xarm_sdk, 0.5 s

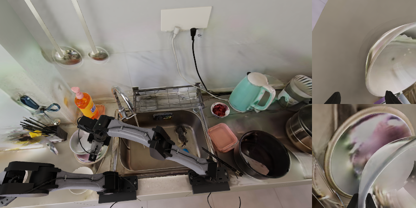R 203 325 102, 9 38 -92, 19 90 39, 11. L 24 695 81, 33 14 -94, 74 58 34, 59. Camera -141 26 902, 57 -3 -82, -9 -100 -3
right.set_servo_cartesian([202.8, 324.6, 101.5, 156.9, 0.5, 167.7])
right.set_gripper_position(99)
left.set_servo_cartesian([23.8, 694.7, 81.1, 159.9, 5.0, 126.0])
left.set_gripper_position(549)

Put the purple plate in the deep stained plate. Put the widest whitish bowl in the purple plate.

right.set_servo_cartesian([196.6, 316.0, 82.1, 159.9, 0.6, 167.7])
right.set_gripper_position(0)
left.set_servo_cartesian([22.6, 715.2, 67.0, 159.1, 0.3, 126.4])
left.set_gripper_position(555)
